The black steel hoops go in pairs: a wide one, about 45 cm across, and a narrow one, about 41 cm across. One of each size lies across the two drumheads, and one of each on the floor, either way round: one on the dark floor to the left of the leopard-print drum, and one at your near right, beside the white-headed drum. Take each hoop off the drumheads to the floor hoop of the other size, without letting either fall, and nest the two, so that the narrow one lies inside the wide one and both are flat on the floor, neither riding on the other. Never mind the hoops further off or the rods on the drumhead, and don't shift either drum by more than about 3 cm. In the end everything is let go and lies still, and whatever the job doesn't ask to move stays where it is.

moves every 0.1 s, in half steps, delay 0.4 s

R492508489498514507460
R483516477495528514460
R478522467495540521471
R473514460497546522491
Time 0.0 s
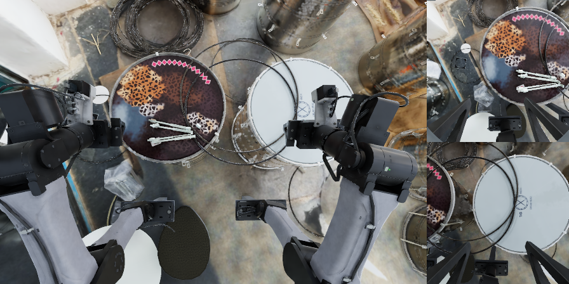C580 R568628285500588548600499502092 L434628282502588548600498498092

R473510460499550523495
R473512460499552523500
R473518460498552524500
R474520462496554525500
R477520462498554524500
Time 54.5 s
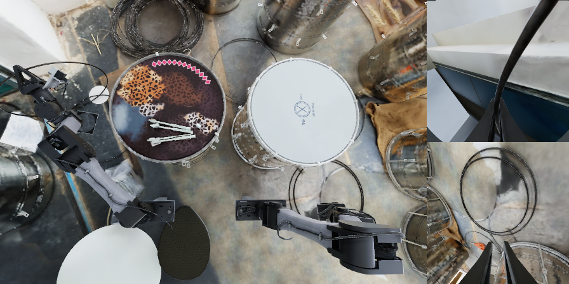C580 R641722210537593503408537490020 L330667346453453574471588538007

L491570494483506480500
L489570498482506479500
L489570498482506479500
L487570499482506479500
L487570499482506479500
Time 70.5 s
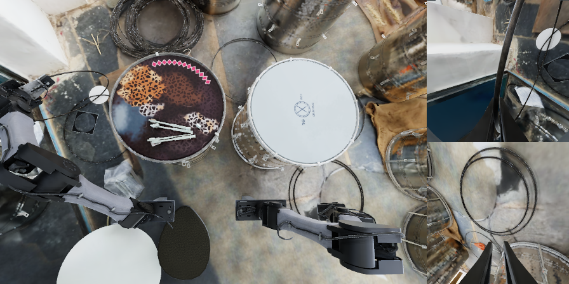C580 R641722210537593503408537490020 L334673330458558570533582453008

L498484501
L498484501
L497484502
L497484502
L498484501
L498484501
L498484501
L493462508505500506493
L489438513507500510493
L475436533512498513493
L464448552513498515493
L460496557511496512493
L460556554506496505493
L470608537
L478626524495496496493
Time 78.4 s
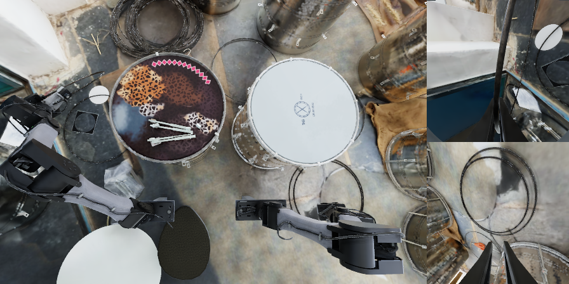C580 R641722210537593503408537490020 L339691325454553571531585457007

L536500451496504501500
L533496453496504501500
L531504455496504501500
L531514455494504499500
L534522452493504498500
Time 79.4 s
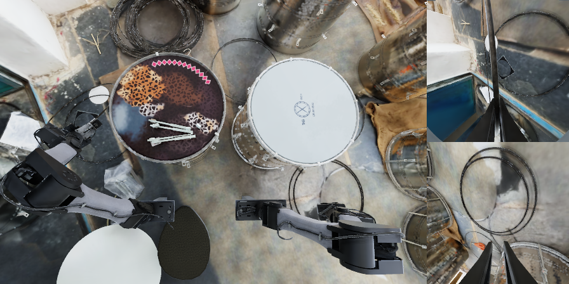C580 R641722210537593503408537490020 L362716297470579554548561437007

L532540456489504496500
L531540457489504496500
L532552456484504492500
L538568450479504488500
L541580448475504486500
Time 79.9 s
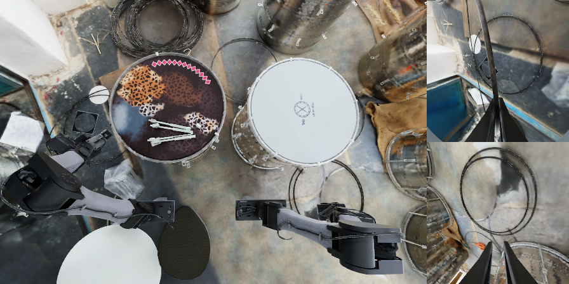C580 R641722210537593503408537490020 L371724286476585547551553432007

L547600438470504483500
L552614429465504479500
L551612428465502479500
L549610429465502479500
L545608430465504479500
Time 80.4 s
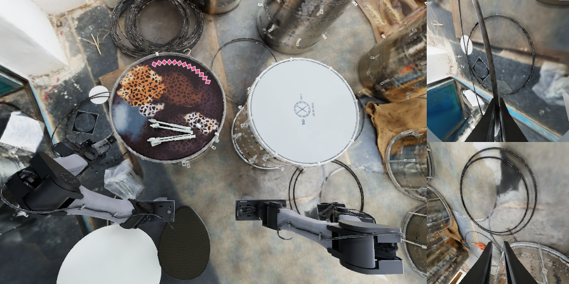C580 R641722210537593503408537490020 L375729281479588543551548428007

L538598437466504481500
L533588443467504482500
L532580446468504484500
L534576448470504483500
L533572451471502484500
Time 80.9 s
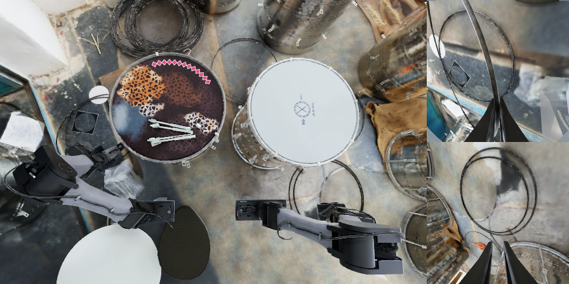C580 R641722210537593503408537490020 L382744273488594531554533422008

L533566453471504484500
L533562453472504486500
L532558456474504485500
L532556456475504486500
L534556458475504486500
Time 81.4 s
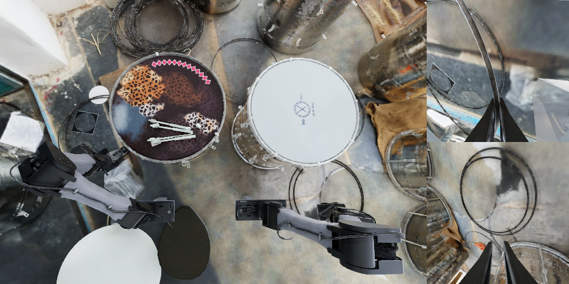C580 R641722210537593503408537490020 L383754270493597523555523420007

L532554459475504486500
L532554459475504486500
L532552462475504486500
L532550462478504487500
L532548462478504487500
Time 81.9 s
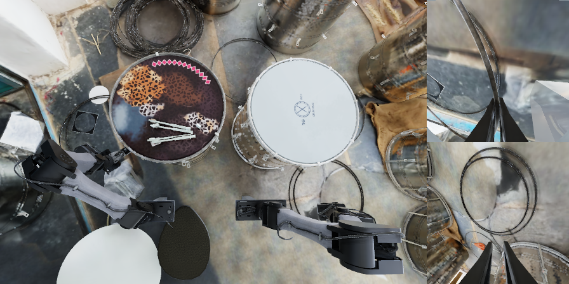C580 R641722210537593503408537490020 L383759268496598518556517419007

L528548464477504489500
L528548464477504489500
L525544469480504490500
L520540473481504491500
L517538475482504493500
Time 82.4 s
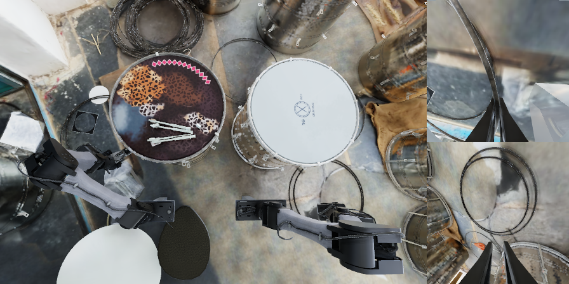C580 R641722210537593503408537490020 L384763267498599514556513418007

L516538478484504495500
L515540479484504495500
L515540479485504496500
L512538479485504496500
L513538481488504497500
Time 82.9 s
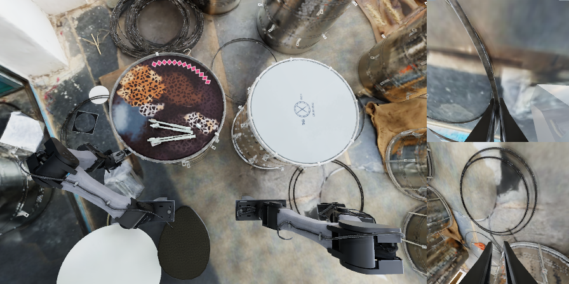C580 R641722210537593503408537490020 L383766267499599512556510418007

L510538483488504497500
L510538483489504498500
L509540486490504500500
L508538487490504500500
L506540488491504502500
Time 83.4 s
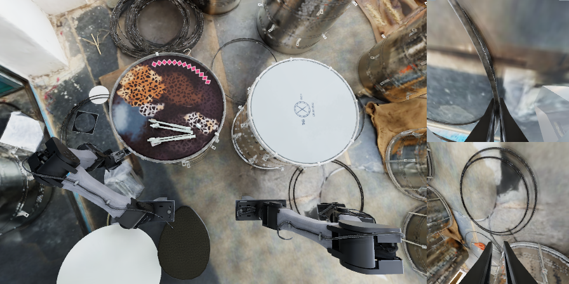C580 R641722210537593503408537490020 L382767268499599511556510418007

L503538490491502502500
L501538492492502503500
L501538492492502503500
L501538492494504505500
L500538493494504505500
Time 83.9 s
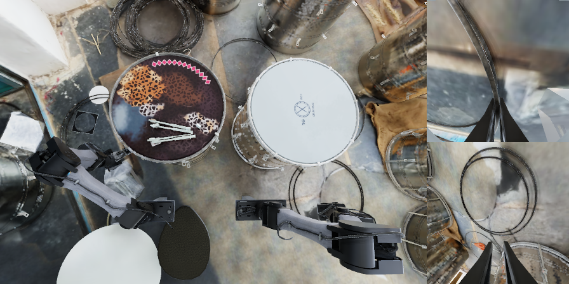C580 R641722210537593503408537490020 L381769268499599512556510418008

L498538494494504505500
L498538494494502505500
L498538494494502505500
L498538494494502505500
L500534493494502505500
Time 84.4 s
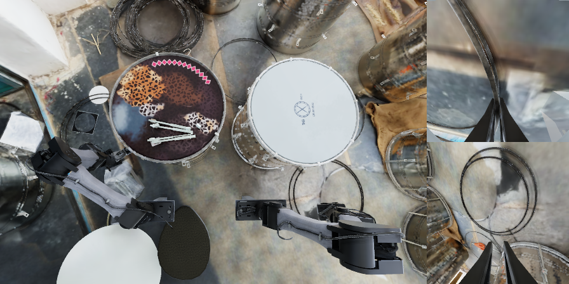C580 R641722210537593503408537490020 L380771269498599512556512418008

L503532490492502503500
L503530488492502503500
L503530488492502503500
L504530489492502503500
L504528489492504503500
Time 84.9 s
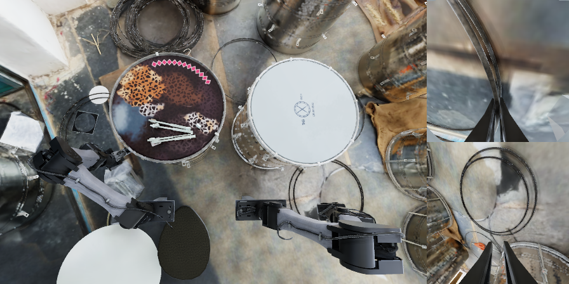C580 R641722210537593503408537490020 L380773270496599513556513418008

L504528489492502503500
L504528489492502503500
L504528489492502503500
L503528488492502503500
L503528488492502503500
L504524489493502500500
L503520490493502500500
L506520491493502500500
L506518491493502500500
L507518490493502500500
L507518490493502500500
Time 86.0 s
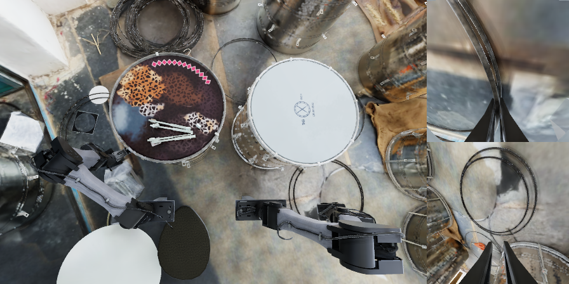C580 R641722210537593503408537490020 L379774270496599514556514418008

L507518490493502500500
L507518490493502500500
L507518490493502500500
L507516490493502500500
L507512490494502499500
L508508491
L508506491
L508506491
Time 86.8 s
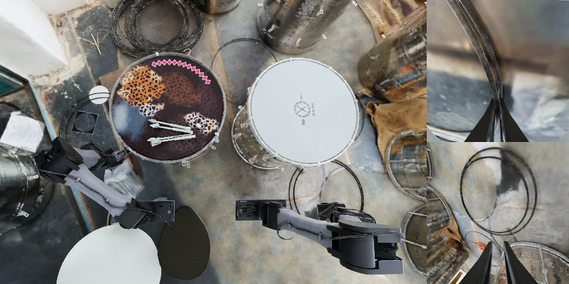C580 R641722210537593503408537490020 L379775270495599513555514418008

L508506491
L508506491
L508506491
L508504491
L508504491
L508504491
L508504491
L512490489496502498505
L514476485
L522474476
L529472469
L527480470
L519486476
